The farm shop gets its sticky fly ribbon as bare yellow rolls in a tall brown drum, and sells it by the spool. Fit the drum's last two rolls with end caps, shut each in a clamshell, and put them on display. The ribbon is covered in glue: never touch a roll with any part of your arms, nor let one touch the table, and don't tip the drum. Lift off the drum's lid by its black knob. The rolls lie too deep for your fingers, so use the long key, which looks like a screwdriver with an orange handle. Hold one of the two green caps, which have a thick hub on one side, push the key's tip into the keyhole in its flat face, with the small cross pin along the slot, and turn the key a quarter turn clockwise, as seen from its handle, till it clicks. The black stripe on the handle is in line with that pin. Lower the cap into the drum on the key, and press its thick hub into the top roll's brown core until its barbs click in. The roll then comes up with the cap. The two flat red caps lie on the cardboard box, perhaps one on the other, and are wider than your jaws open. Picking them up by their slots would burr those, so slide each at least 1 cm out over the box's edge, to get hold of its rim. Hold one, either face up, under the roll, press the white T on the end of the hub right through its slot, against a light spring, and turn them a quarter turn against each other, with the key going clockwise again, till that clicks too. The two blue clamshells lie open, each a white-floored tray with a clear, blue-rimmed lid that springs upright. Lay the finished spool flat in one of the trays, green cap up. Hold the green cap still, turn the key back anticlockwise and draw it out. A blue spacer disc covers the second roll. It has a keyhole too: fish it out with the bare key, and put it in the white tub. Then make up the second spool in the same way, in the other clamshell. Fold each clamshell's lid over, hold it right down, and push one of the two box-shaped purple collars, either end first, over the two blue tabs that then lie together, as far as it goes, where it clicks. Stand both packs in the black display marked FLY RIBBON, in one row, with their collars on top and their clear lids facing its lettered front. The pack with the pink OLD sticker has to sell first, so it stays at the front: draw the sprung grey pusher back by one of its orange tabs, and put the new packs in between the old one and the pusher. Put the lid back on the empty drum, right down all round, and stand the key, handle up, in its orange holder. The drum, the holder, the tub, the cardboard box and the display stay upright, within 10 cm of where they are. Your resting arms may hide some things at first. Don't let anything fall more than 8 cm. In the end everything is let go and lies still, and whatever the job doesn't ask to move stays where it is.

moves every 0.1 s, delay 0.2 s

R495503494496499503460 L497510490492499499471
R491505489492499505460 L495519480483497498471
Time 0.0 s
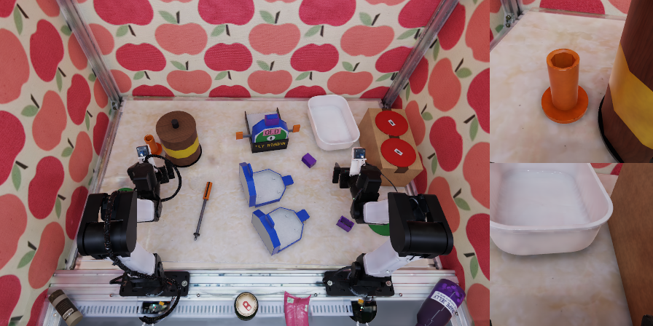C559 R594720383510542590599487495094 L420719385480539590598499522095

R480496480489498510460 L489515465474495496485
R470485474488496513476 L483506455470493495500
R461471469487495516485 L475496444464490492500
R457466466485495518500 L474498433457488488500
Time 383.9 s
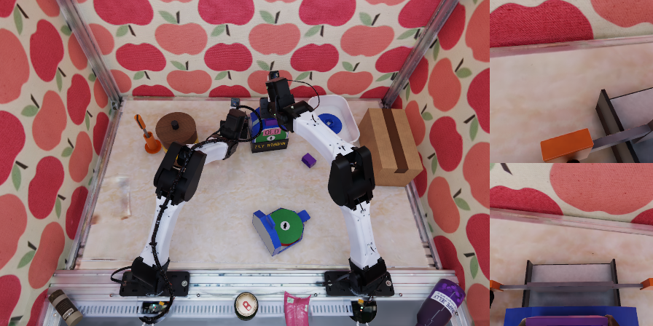C559 R522697432485564575599505516045 L493726436509550586599500489000

R502510496497500499490
R502510496497500499490
R502510496497500499490
R502510496497500499490
R502504499499500500521
R502499501500500500521
R502500500500500500520
R500490504503500502500
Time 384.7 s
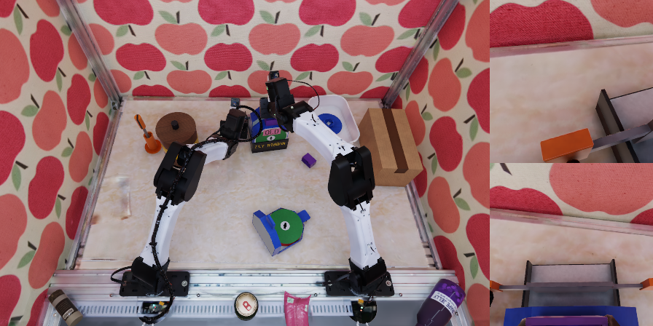C559 R522698431486566574599504515055 L493726436509550586599500489000

R500479502505501503500
R501475499505501502500
R503462490504500502500
R504449481504499502500 L500499500
R515436472505499502500 L501498498501500499500
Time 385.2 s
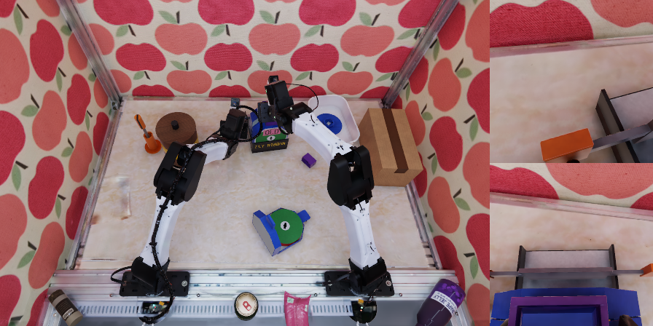C559 R523702430487569571599503515065 L493726436509550586599500489000

R524423469507498503500 L501498497
R539416472510498505500 L502497491
R548415477512498506500 L504496488502499499500
R556424483512499505500 L506495482503499498500
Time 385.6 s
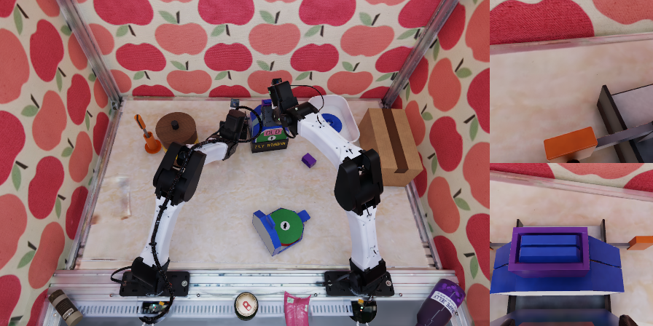C559 R527697420488574566599501516065 L493726435509551585599500489000

R555432487512499504500 L510493479504499498500
R537448489510495500500 L511493476504499498500
R522460489508490496500 L512492476504499498500
R511474491505482487500 L511488467504500497500
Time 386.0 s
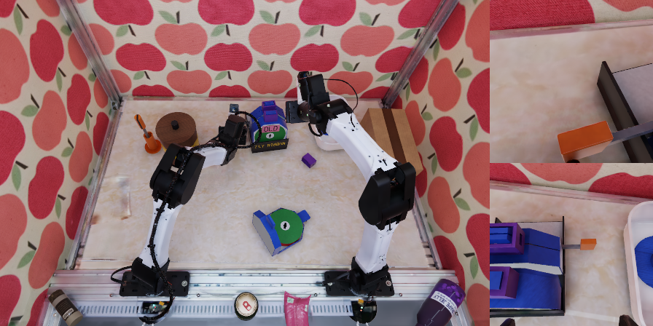C559 R545684413490573568599501514066 L492727428508552585599501490000

R508485491502475480500 L510484458504501497500
R509492491499468474524 L509480446502505498500
R511497492497463471524 L513478438501509498500
R510502495496458471513 L514481432499514499500
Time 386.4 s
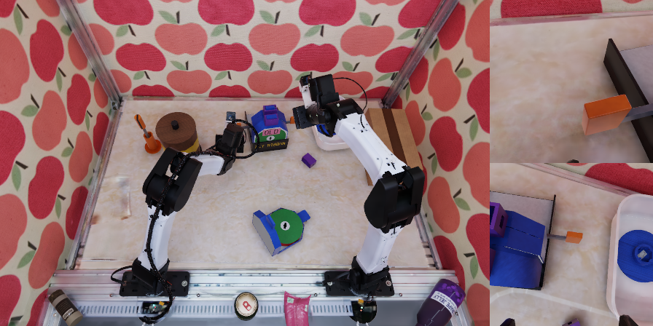C559 R550686408491578561595488530071 L489725418505551586600502493000

R509507497494455471500 L514487430497518500500
R508511496493453473500 L515493427494523501500
R508511496492452475500 L518497424493527502500
R509511495491450479500 L518501420491529504500
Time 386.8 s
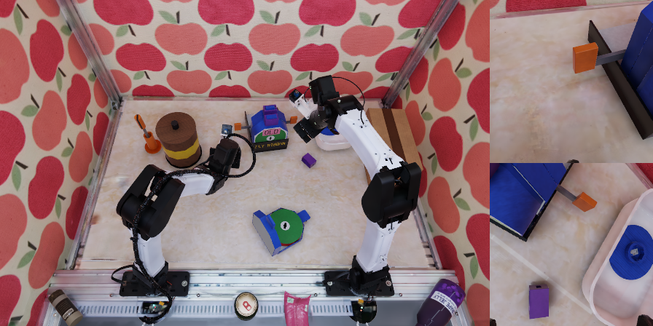C559 R554694404495588546569470566089 L487716397513551585599501485000

R509510496490449481500 L517505417489530505500
R509512496489448484500 L516507416488530507500
R509514495488447487500 L515509415488530508500
R508516493487447490500 L514511414487530509500
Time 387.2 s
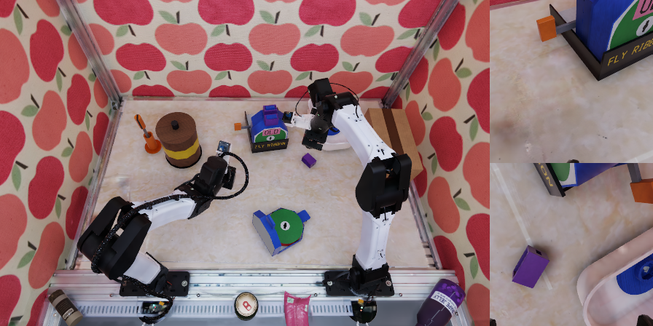C559 R558703400499596528524473593089 L487710375530553579593500464000

R509517493486447493500 L513513413487529509500
R508514495487453496500 L511513414487528510500
R507511497489458499500 L510514415487526511500
R505505500493470501500 L512513417488526511500
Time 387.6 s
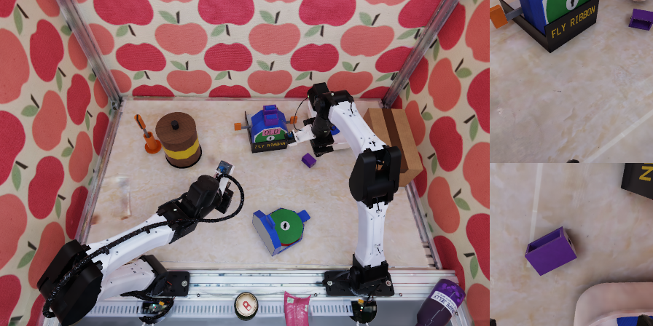C559 R562713397502600509475492596089 L489703352547555569582501443000

R503499502496478502500 L514512418488525511500
R501492504500488503500 L516509426490522510500
R499489506503494504500 L517503436492519509500
R499488506503498504500 L517498454494514506500
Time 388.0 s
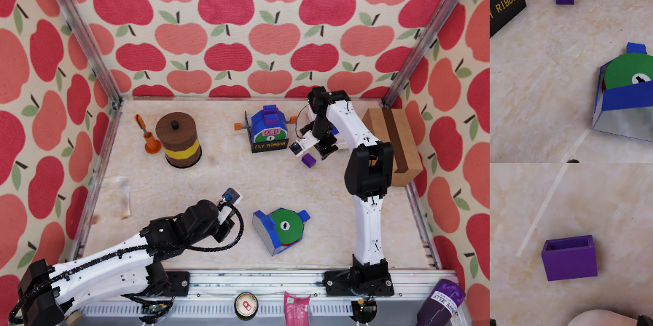C559 R564719396503600499448503585089 L494701327561560551564501423000

R499488506503499504500 L516496466496511504500
R499488506504499504500 L510501479497507504500
R499488506504499504500 L507503487497504504500
R499489506503500503500 L505504491497503504500
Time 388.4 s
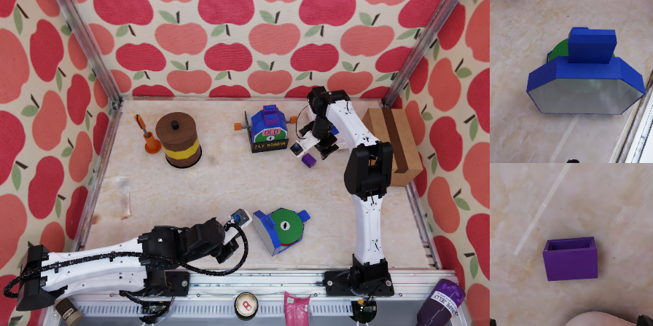C559 R564719396503600498445503584089 L498699314567563540551500414000

R498489505504500502500 L505504492497503504500
R498491504503500501500 L506503492497504504500
R499497500 L506503492498504503500
R499497500 L505502492498503502500
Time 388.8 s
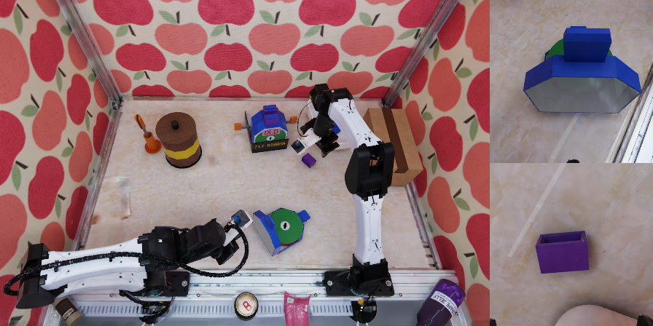C559 R564717398500600500445500584089 L498699313566564540551500414000

R500497500 L503503493498503502500
R500497500 L501501496
R500497500 L501500498
R500497500
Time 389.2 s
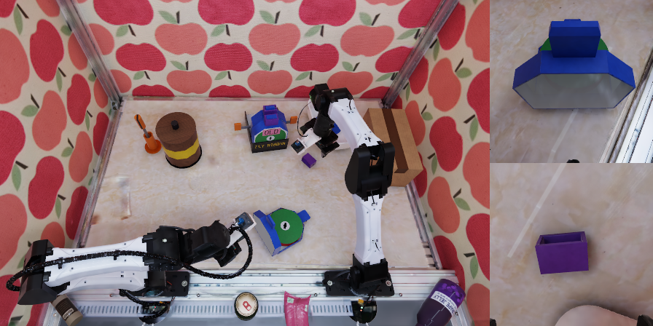C559 R564717398500600500445500584089 L499700311565566537549500413000

R500497500
R500497500
R500498500
hold
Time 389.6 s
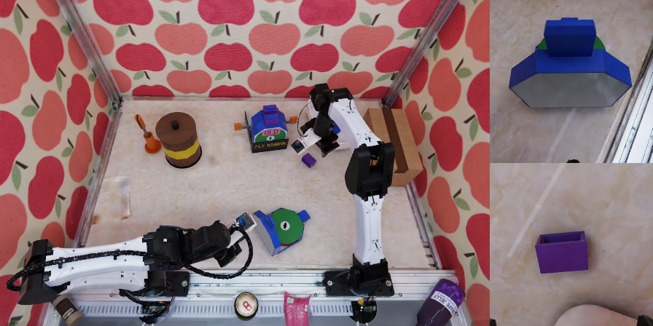C559 R564717398500600501445499584089 L500700311565567536549500413000

hold
hold
hold
hold
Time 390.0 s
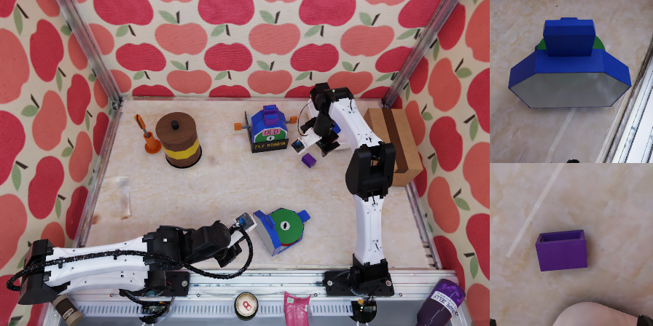C559 R564716398500600501445499584089 L500700311565567536549500413000

hold
R501504505504499496500
R501507511509498492500
R498515508514496486500
R492520505519493482500
R489524503516493485500
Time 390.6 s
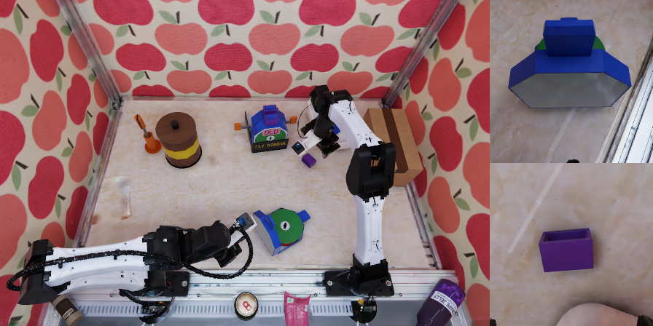C559 R565719397504600503445500583089 L500700311565567536549500413000

R490524507514495489500
R496523514511499495500
R501525512507501497500
R501520511505501499500
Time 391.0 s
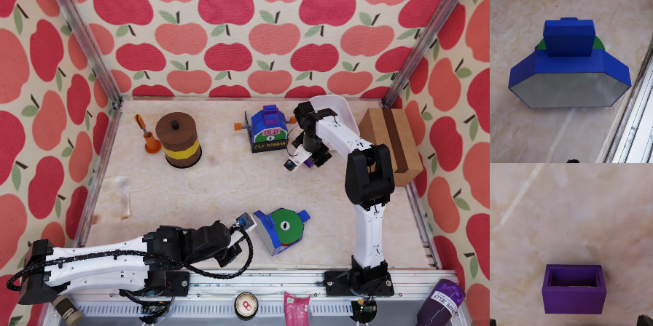C559 R560728393516598512437501577089 L500700311565567536549500413000

R500520509503501499500
R501519505
R502519502499501498500
R503517501498501498500
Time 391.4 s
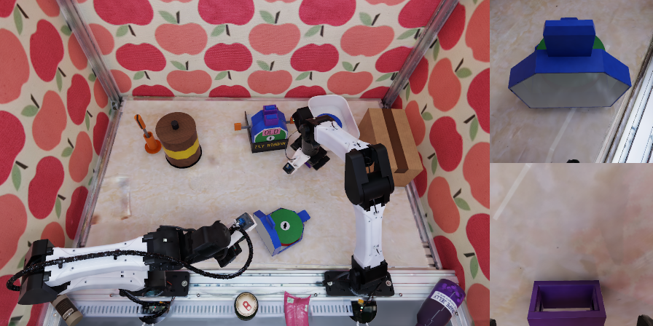C559 R560732394516597517437498577089 L500700311565567536549500413000

R503515501498501498500
R503515500498501498500
R503515500498501498500
R503515500498501497500
R503515500498501497500
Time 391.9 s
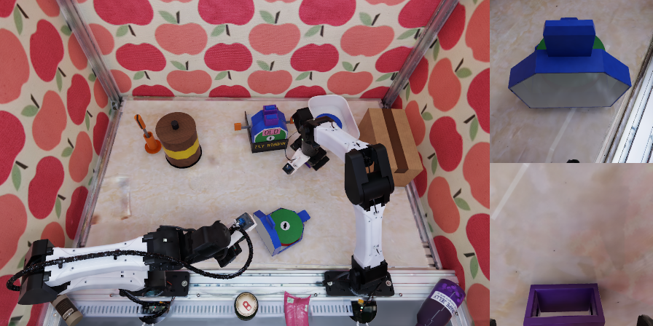C559 R560733395516597517437497577089 L500700311565567536549500413000

R502514500498501498500
R502511500
R501505500
hold
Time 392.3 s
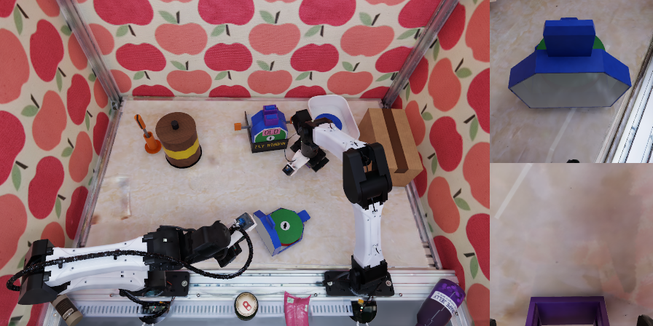C559 R561736394518597516437499578089 L500700311565567536549500413000

hold
hold
hold
R500499499500500500460
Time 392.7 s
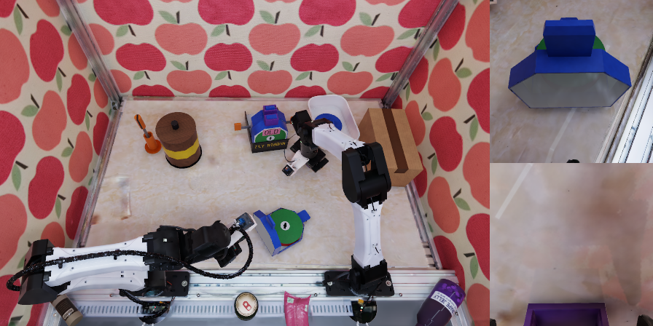C559 R561736395518597516437499578089 L500700311565567536549500413000

R500499500500500500460
R500499500500500500460
R500499500500500500460
R500499500500500500460
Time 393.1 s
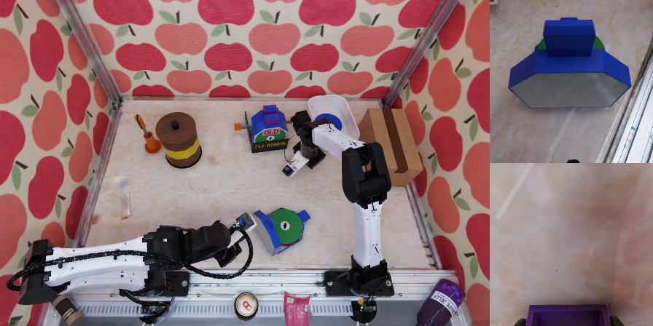C559 R561737395518597515437499578048 L500700311565567536549500413000

R500499500500500500460
R500499500500500500460
hold
hold
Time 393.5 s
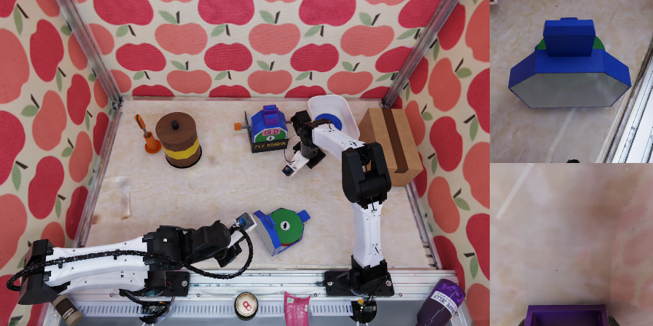C559 R561737395518597515437499578046 L500700311565567536549500413000

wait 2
R500495498499500500490
R501492496498500499490
R501482495498501500490
R500472496499502501490
R498465497502511504490
R497461497505519507490
R496466491507534511490 L501499500500500499500
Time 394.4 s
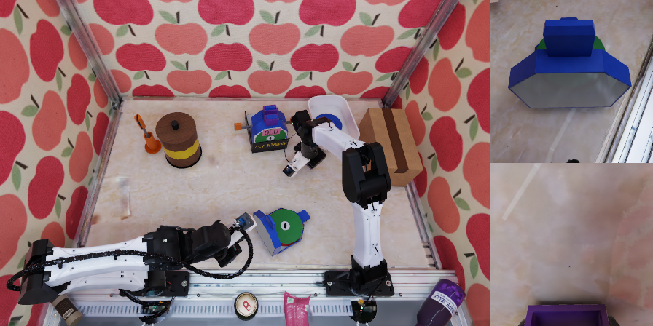C559 R562735393520597512439503579046 L500700311565567536549500413000

R496471487508545514490 L502498500
R496480482507552516490 L507498502501501498500
R498488475505555516490 L512499504501501497500
R500493473503557516490 L522503509501502496500
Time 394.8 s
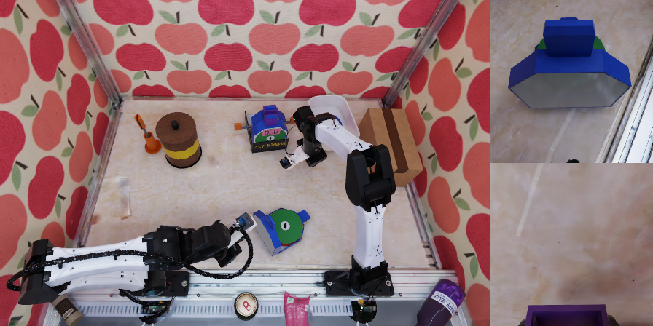C559 R561728391517598512465494594046 L500700311565567536549500413000

R499492474503558516490 L530508513501502496500
R498491476502559515490 L534509516501502496500
R497490478502559515490 L535507516501502497500
R497491478502559514490 L535499517502502495500
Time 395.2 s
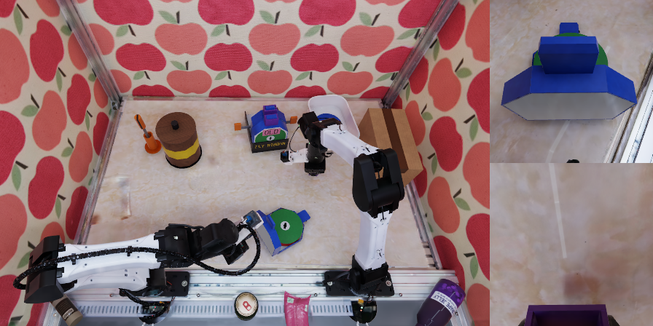C559 R562729381512599505518493598046 L505703314564567536549500413000

R497492476501559513490 L537493518503502493500
R496491478500560513490 L537492518503502492500
R495491480500560512490 L536494518504502492500
R495492481499560512490 L536497518504502492500
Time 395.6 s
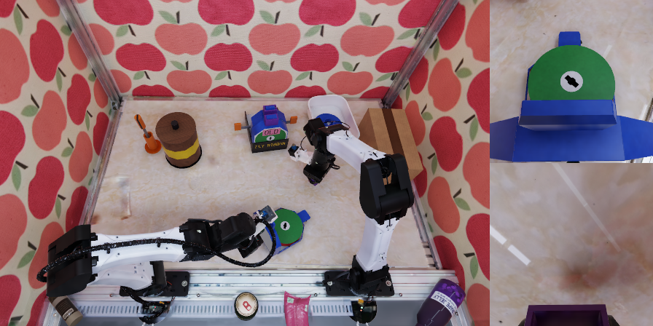C559 R563729372506600499568497573045 L515707319564568536549500413000

R495493480498559511490 L535500518504502492500
R495493480497559510490 L533504517504502492500
R495493481497559510490 L531507516504502491500
R495493481496559509490 L529510515504502491500
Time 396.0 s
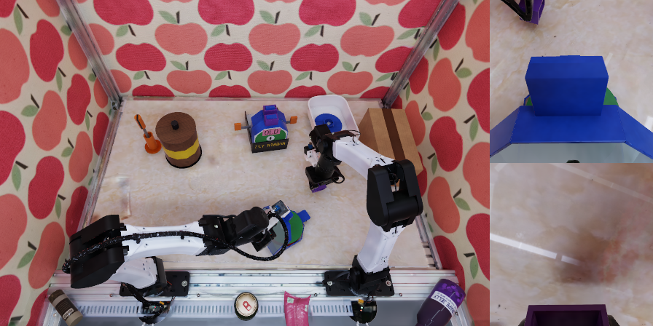C559 R564729364499600494597503525045 L524710324566565538549500413000

R495493481495559508490 L527513514504502491500
R494494482493559508490 L522518512503501492500
R494494481492559507490 L518522510503501493500
R495495482492558507490 L512524506502501495500
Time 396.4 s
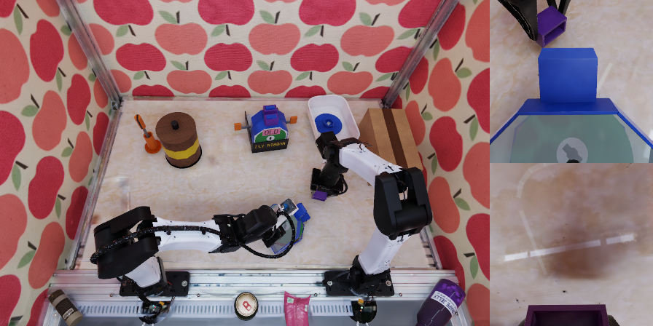C559 R564729356492599490595505470045 L532715328569560540549500413000

R495495483492556506490 L505526503502502496500
R496501489495544506490 L500525500501502498500
R496507495497533505490 L497526499
R496512500500519504490 L495524498
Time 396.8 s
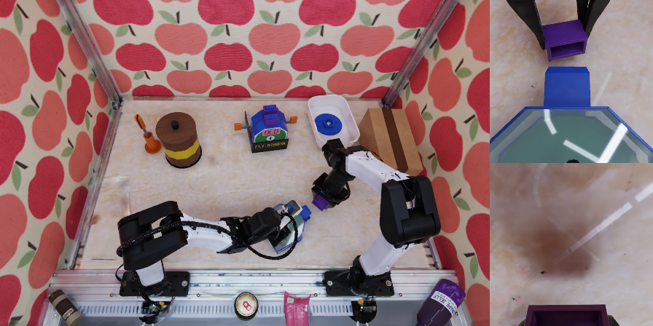C559 R565729348484598487566501425045 L537722331572556541550499413000

R496515504502510504490 L493524498
R495512505502505504490 L492522497499502503500
R496510504501503503490 L491522497499502504500
R495507502501502503490 L490521496499502504500
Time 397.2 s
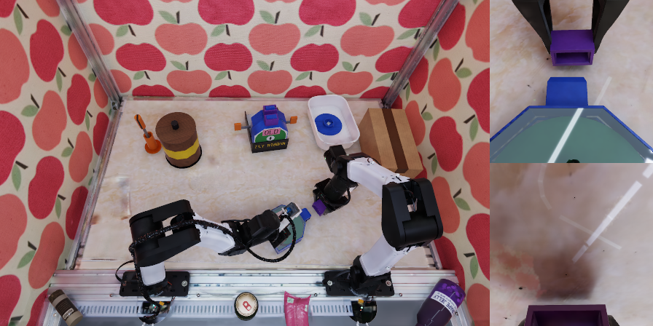C559 R565733346481598488550499413045 L538726331574553541550499413000

R493504500500502503490 L489520496499501505500
R490502497500502503490 L489519496498501505500
R486501496500501503490 L488519496498501505500
R486501495500500503490 L489519495498502505500
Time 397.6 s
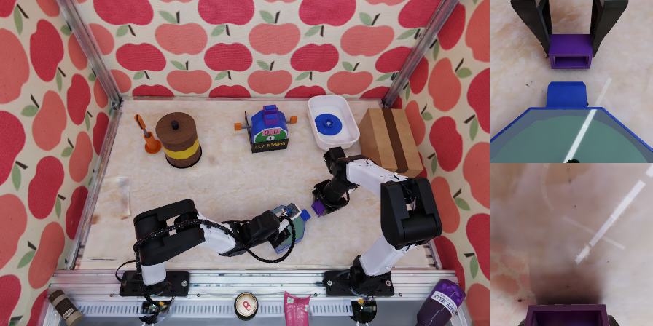C559 R565735346481598489548499412045 L538727331574553542550499413000

R487499496500499503490 L489519496498501505500
R490498498501500503490 L489519496498501506500
R492498499501500503490 L488519496498501506500
R493498500501500503490 L489519496498501506500
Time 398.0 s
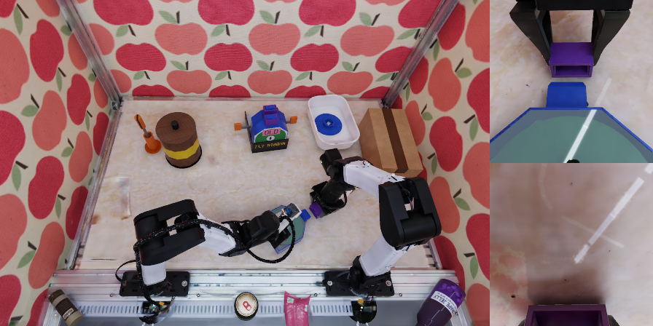C559 R563736345481597488548498412045 L538727331574553542550499413000

R494497501502499503490 L489518496498501506500
R494497501502499503490 L490518496498501507500
R494497501502499503490 L490518496497501507500
R494497501501499503490 L490518496497501507500
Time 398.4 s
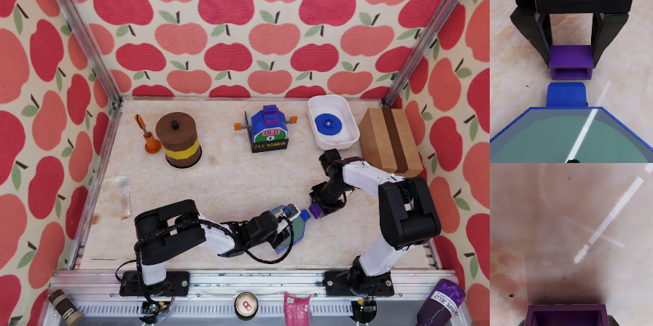C559 R562736344481597488547498412045 L538727331575551542549499413000

R496497501 L490517496497500507500
R497498501 L490517496497500507500
R499498501 L490518496497500507500
L490518496497500507500
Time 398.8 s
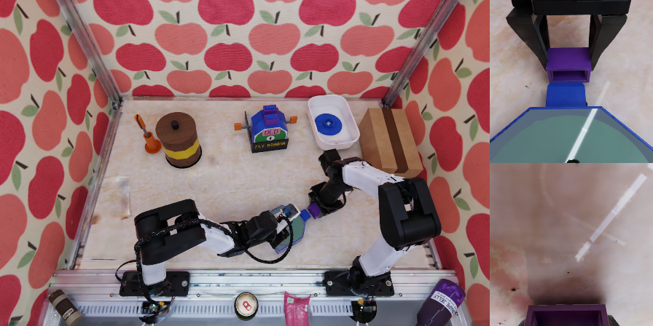C559 R561736344479597488548499412045 L538727331576551541548499412000

L491517496497500507500
L490518496497500507500
L490518496497500508500
R498500500500501501490 L489521496496500509500
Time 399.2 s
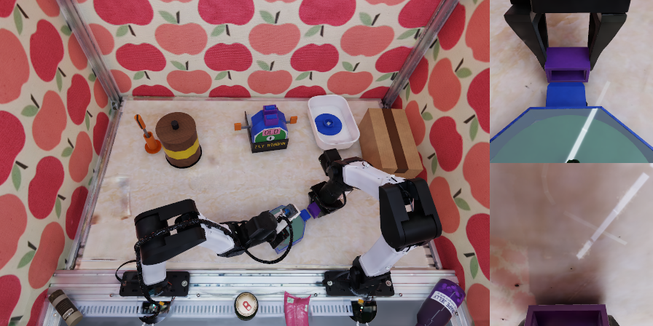C559 R561735345479597488548500412045 L538727331576551541548499412000

R496500500 L488524495496500510500
R496500500 L488523495496500510500
R494500498 L487525494495500511500
R493500497 L487527494495500512500
R492500496500501501490 L486529494494500512500
R494501496 L486530494494500513500
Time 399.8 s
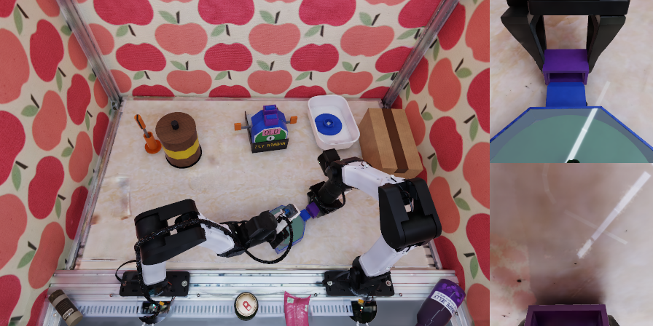C559 R559735344478597489548501412045 L538727331576551541548499412000

R496501496 L486531493494500513500
R498501497 L486531493494500513500
R498501498 L486531493494500513500
L486531493494500513500
